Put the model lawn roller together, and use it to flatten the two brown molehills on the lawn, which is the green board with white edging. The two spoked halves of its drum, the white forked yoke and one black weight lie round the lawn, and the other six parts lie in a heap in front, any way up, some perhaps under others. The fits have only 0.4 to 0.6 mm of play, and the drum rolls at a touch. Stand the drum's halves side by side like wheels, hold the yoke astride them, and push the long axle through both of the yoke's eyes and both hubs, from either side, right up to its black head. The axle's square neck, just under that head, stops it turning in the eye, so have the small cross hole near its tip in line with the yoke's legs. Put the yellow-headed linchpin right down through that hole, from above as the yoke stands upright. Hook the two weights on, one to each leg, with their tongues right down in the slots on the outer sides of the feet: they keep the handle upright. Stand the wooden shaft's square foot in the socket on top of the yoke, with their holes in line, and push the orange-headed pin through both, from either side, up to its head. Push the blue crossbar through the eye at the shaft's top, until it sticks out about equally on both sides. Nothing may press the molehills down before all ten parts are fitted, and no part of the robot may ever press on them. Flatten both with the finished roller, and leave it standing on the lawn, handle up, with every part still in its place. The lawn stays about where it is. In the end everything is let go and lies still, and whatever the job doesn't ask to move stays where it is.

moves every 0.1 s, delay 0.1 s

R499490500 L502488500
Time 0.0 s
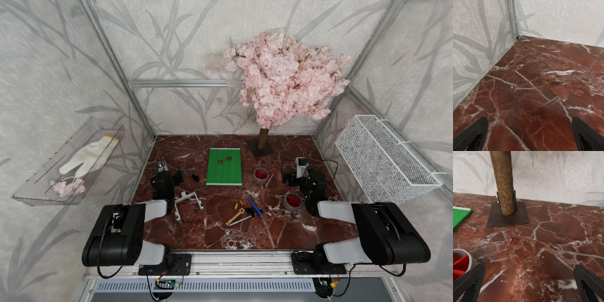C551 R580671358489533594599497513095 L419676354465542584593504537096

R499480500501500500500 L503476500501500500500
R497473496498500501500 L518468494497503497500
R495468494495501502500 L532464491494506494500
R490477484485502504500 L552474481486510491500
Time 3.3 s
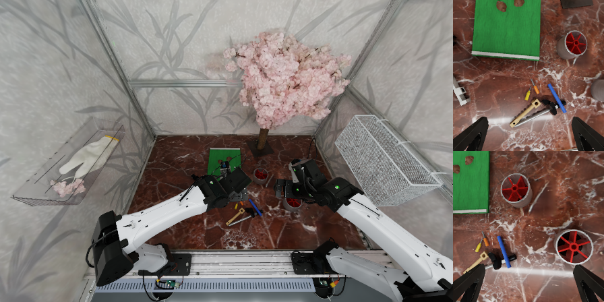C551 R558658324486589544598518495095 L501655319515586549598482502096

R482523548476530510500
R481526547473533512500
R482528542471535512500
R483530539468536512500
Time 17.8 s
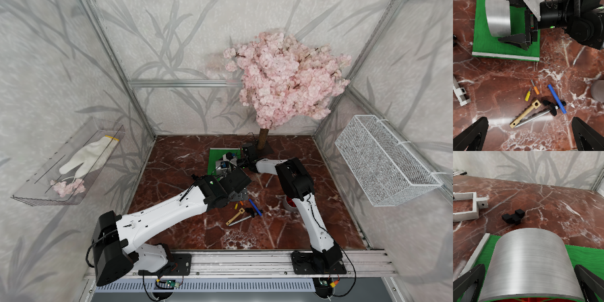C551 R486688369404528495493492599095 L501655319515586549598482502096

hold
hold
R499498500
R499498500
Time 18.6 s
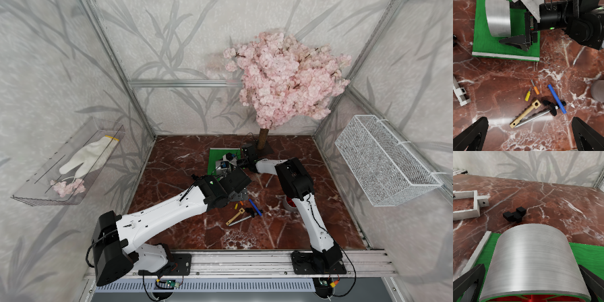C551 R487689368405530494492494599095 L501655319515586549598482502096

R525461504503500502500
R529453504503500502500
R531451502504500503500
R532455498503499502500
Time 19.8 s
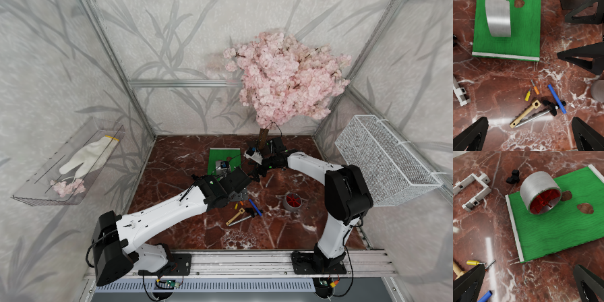C551 R531673350436576512543523587095 L501655319515586549598482502096

R591510446468535460500
R591507443468535460500
R591505440466536458500
R592502438465538455500
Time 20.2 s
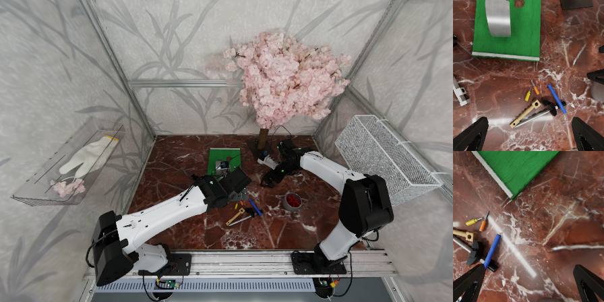C551 R555676337471596500576523560095 L501655319515586549598482502096

R586500442466536456500
R579496448470534458500
R559503461478524469500
R542509470486514480500
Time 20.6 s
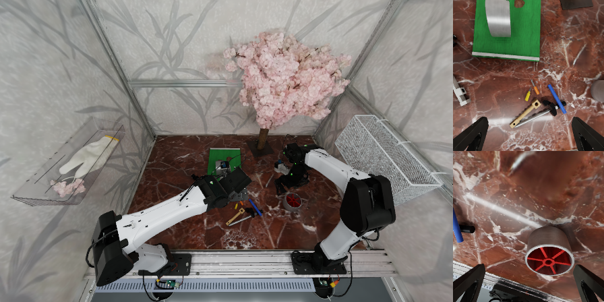C551 R574678325502598478595506531095 L501655319515586549598482502096

R525506480493507488500
R517503484495504493500
R511498491498503495500
R510497492498502496500
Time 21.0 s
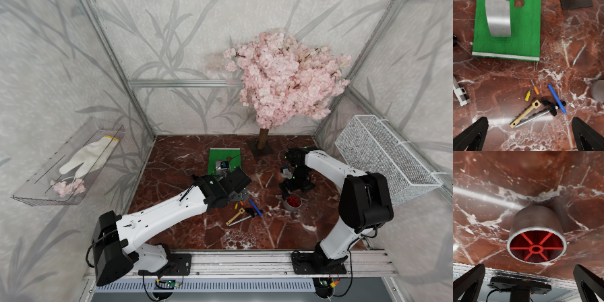C551 R577680323505597475596502529095 L501655319515586549598482502096

R509497492498502496500
R509497492498502497500
R508497492498502497500
R506497493
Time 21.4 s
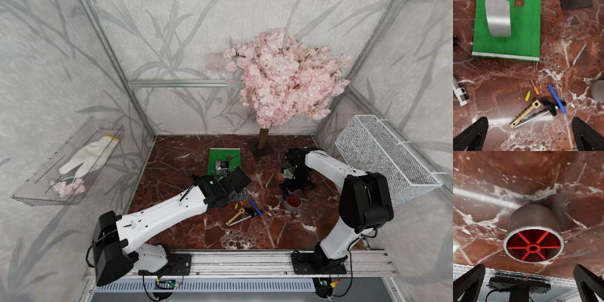C551 R578680322507596473596501527095 L501655319515586549598482502096

R503496495
R501496497
R500497499
R499498500
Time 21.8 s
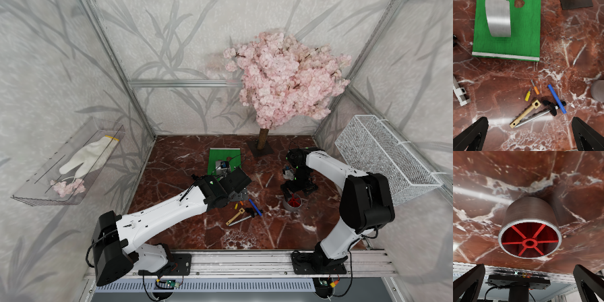C551 R579679321508596472596499527095 L501655319515586549598482502096

hold
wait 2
R499513501
R499526502
R499536504
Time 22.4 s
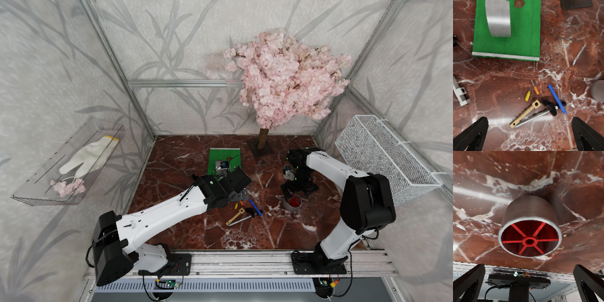C551 R579682319508595471596499527095 L501655319515586549598482502096

R498540508
R498537510
R498531510
R498522510503500502500
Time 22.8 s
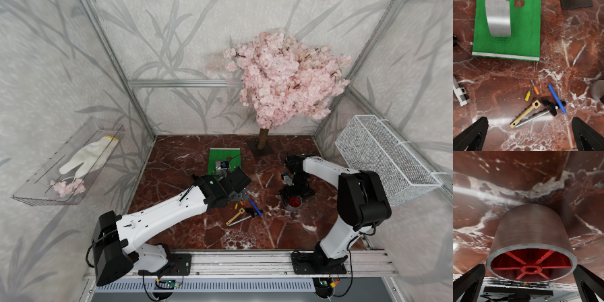C551 R579690319508595471596500527095 L501655319515586549598482502096

R498518509
R498514507
R499512506
R499510504
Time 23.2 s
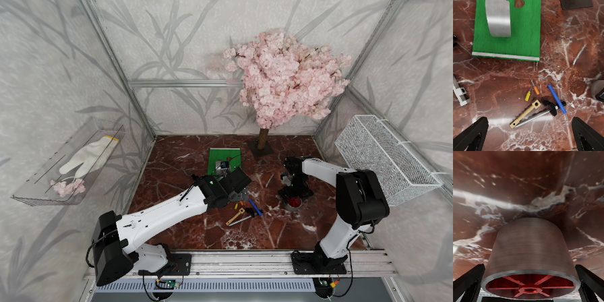C551 R579693321508596474596499526095 L501655319515586549598482502096

R500509503
R500509502
R500508502
R499507502
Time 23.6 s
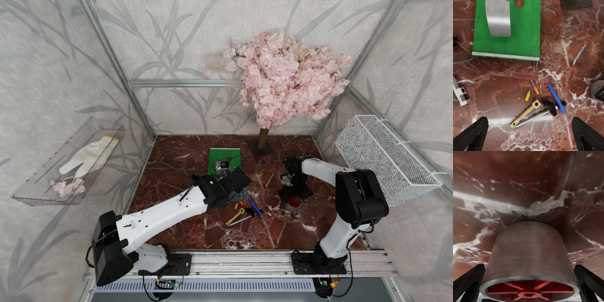C551 R579694321508596473597499526095 L501655319515586549598482502096

R499504502
R499502501
hold
hold
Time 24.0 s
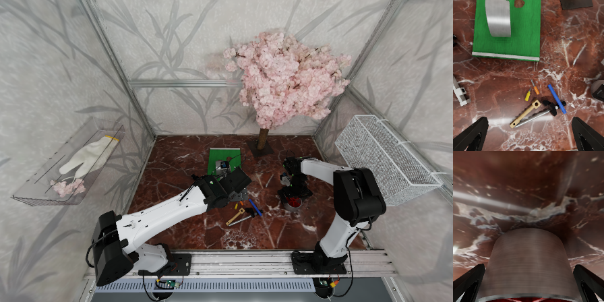C551 R579695321508596473597499526095 L501655319515586549598482502096

hold
hold
R498499499500500500460
R498499499500500500460
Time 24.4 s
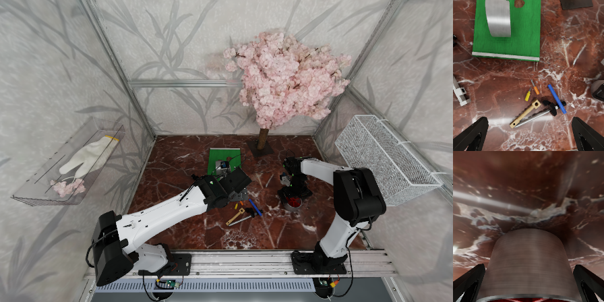C551 R579695321508596473596500526080 L501655319515586549598482502096

R498499499500500500460
R499499499500501500460
R499499499500501499460
hold
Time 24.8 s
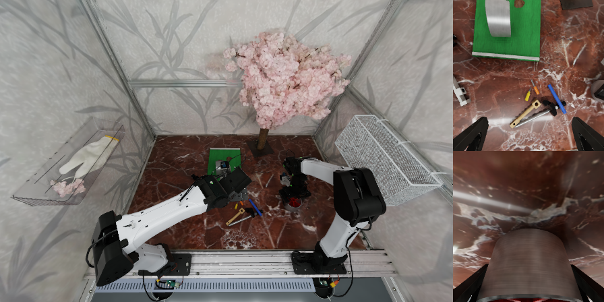C551 R579695321508596473596500526080 L501655319515586549598482502096

R499489499
R499479499
R499471499
R499463500
R499467502
R499475500
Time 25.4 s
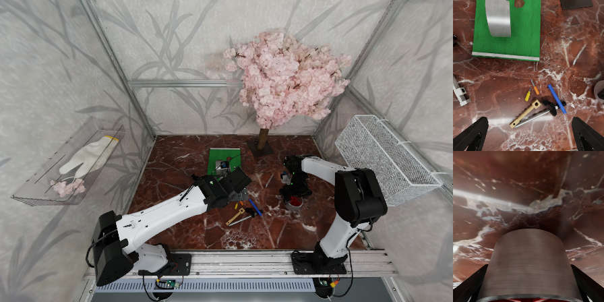C551 R579690322508596473597500526080 L501655319515586549598482502096

R499483498
R499487498
R499487500
R499488501
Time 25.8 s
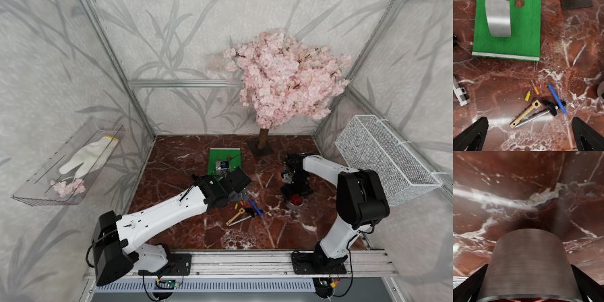C551 R579688321508596472597500525080 L501655319515586549598482502096

R499489501
R499491501
R500496501
hold
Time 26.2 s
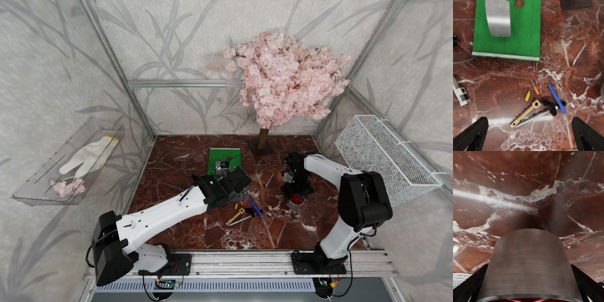C551 R579685321508596473597499526080 L501655319515586549598482502096

hold
hold
R495492504501499501490
R488483508502498502490
R469481521512487515490
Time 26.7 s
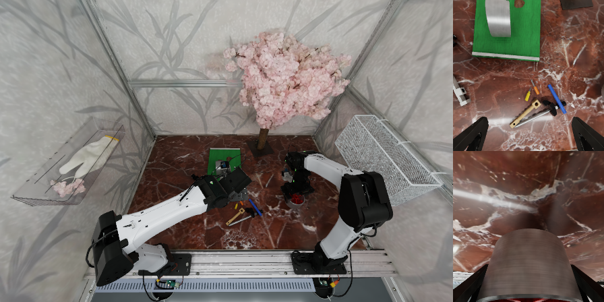C551 R577682323507597476596500527080 L501655319515586549598482502096

R453483531520477527490
R438488540527469537490
R427491550532464542490
R419495555533463543490
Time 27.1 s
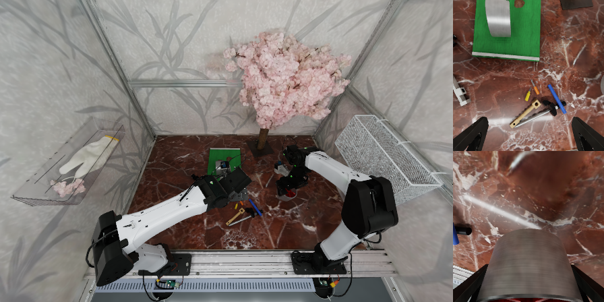C551 R564678331486599493586516548080 L501655319515586549598482502096

R415497558533462543490
R412497560533463543490
R411499561533464543490
R410495563536463546490
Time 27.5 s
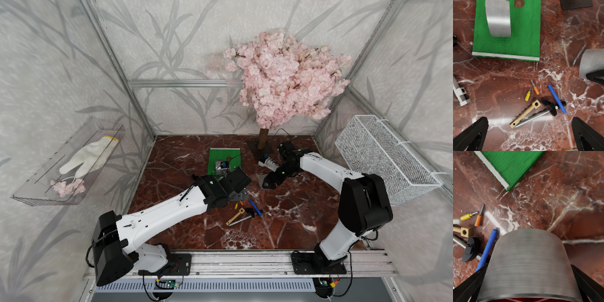C551 R542680344452587504557528577080 L501655319515586549598482502096

R409487566540462549490
R412483564543460552490
R415482558545459554490
R426486544539465547490
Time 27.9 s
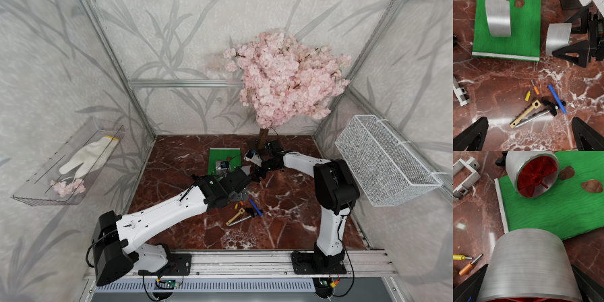C551 R519684362420560504520519596080 L501655319515586549598482502096

R437489531533471540490
R455489516525479529490
R468492508519486520490
R482491502513490514490
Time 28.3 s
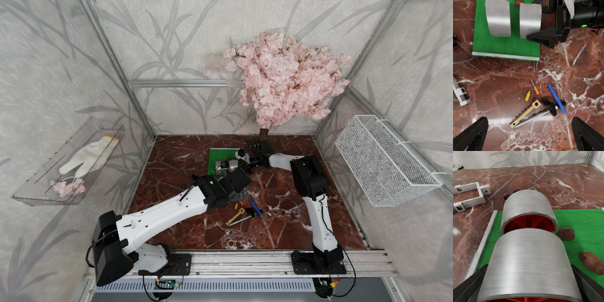C551 R503687369407537497497502600080 L501655319515586549598482502096

R489491502510493511490
R493490503509494510490
R494491502508494509490
R495492502508495509490
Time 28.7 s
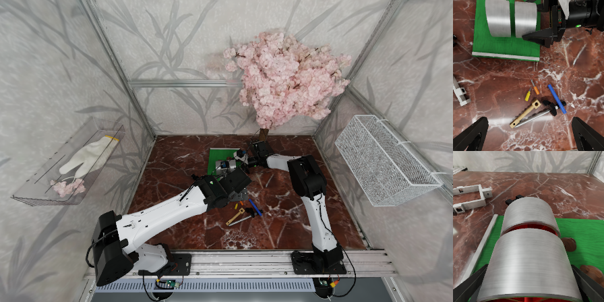C551 R502686370406535497496499600080 L501655319515586549598482502096

R495493501507495508490
R496494501506496507490
R497495501505497506490
R498495502505498504490
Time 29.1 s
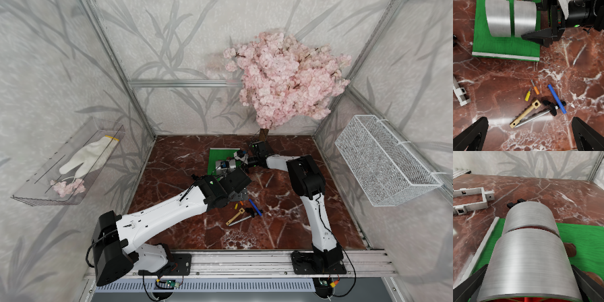C551 R501686370405530495493496600080 L501655319515586549598482502096

R499495502504499503490
R500498501
hold
R501502500
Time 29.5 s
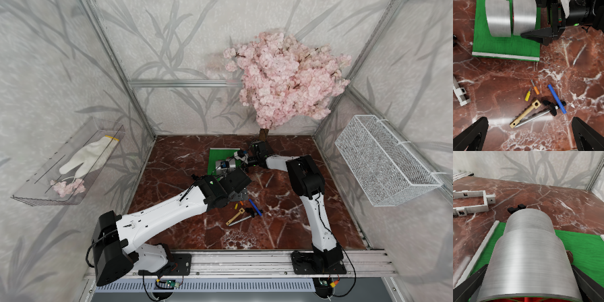C551 R500684370404527494492491599080 L501655319515586549598482502096

R502503500
R502503500
R501503500
R501503500
R501503500
R501503499
R501503500
R499505500
R496506501
R495509501
R494510501
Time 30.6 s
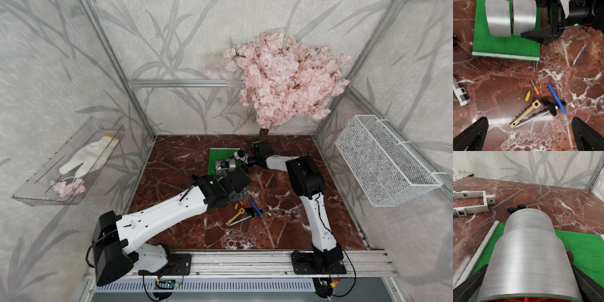C551 R500686370404527494492494599080 L501655319515586549598482502096

R493507502
R493504502
R493500502503500500490
R493500502503500500490
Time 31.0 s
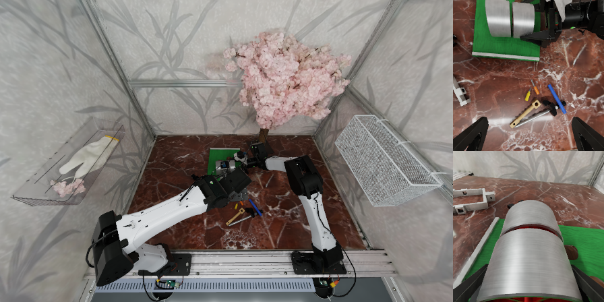C551 R500687370404527494492495600080 L501655319515586549598482502096

R494500502
R494500502
R494500502
R494500502
R495500502
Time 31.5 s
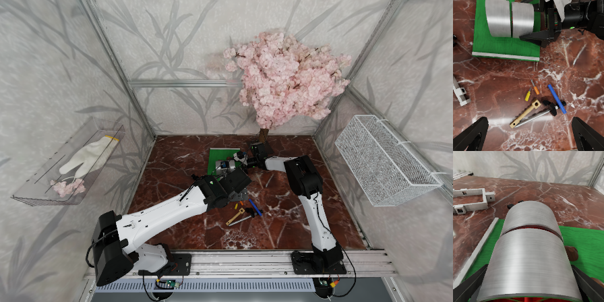C551 R499687370404527494492494599080 L501655319515586549598482502096

R496500503
R498500502
hold
hold
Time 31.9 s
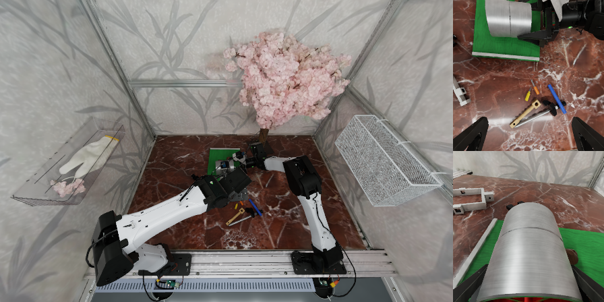C551 R498687370404527494492493599080 L501655319515586549598482502096

hold
R500500501501500499514 L489498505
R500501501 L478497509
L459494514501503502500
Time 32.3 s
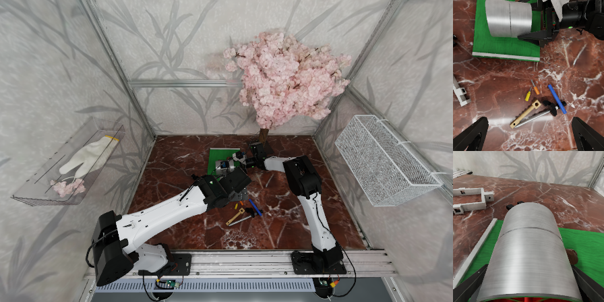C551 R498686371404527494492491599092 L497656321513586549598483503096

R502504499499500499493 L446490517502506502500
R503506498499500499504 L437487515504513503500
R503505498498500499506 L435488513505519505500
R502505498498500499506 L435494506506524507500
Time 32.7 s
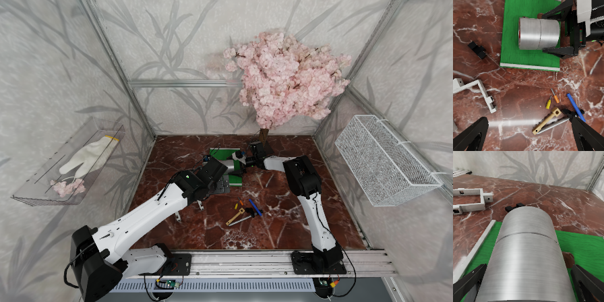C551 R498686371404527494491490599095 L474652327512585551599486500096

R502505498 L438497502506528508500
R507499500 L443503496507531509500
R511493502498501499500 L448506494507532509500
R517485502 L454516489507531508500
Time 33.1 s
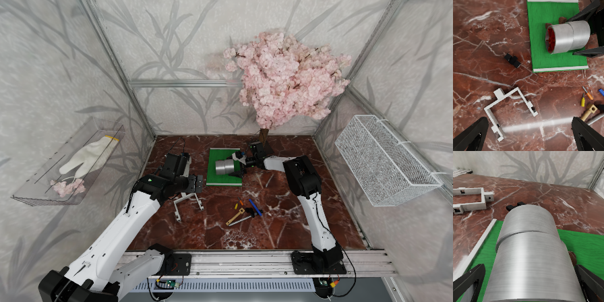C551 R498687370404528493491492599095 L453653327513584552599493486096

R521475503 L459522488507530507500
R525465504 L472523488506526505500
R526455503503500502500 L482518492507522503500
R518457501504499503500 L492510497508517501500
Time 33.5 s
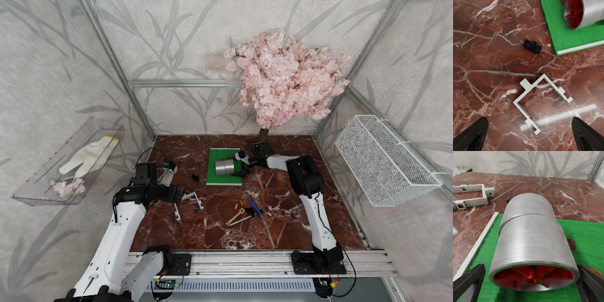C551 R506685371405531495493495600095 L437663322517586549595499469096

R510465499504498504500 L496506499508513499500
R503474497503497504500 L501500502507510499500
R502479497502498503500 L504497503506508498500
R501478498502498504500 L506495504505506498500
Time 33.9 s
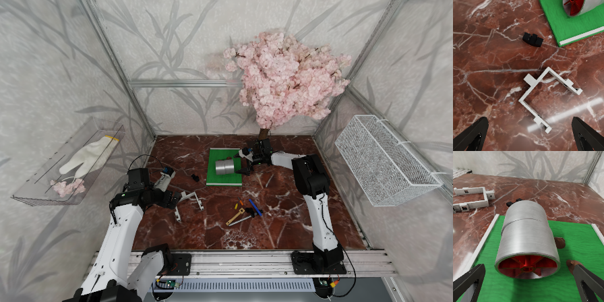C551 R507683371405531495493495600095 L435665321519584550593501462096

R501478499502498504500 L506496503504504498500
R500479499502498503500 L505496503504503498500
R500482500502499503500 L505496503504503498500
R500489501 L504497502503503498500
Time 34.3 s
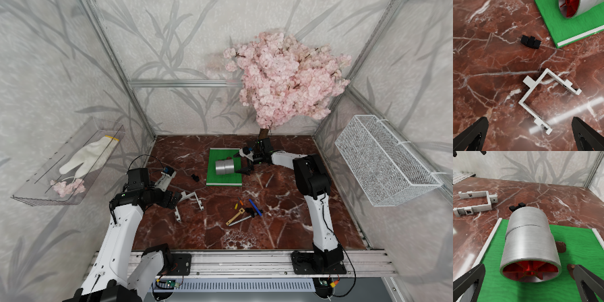C551 R507678371404528494491493599095 L436664322521583551592501460096

R500495501 L503498501502502498500
hold
R500502502
R500502501
